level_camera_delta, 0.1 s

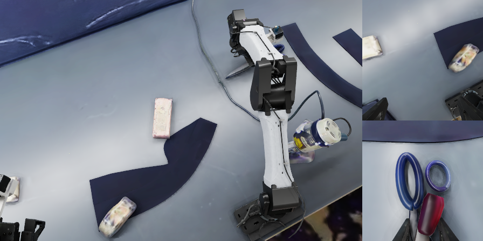R 308 785 589, 66 73 18, 31 -4 -95, 38. L -347 578 2, 3 95 30, 100 -1 -8, 94. Camera 801, 0 92 39, 100 0 0

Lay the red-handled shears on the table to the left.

R508447507503499497462 L500500500500500500501
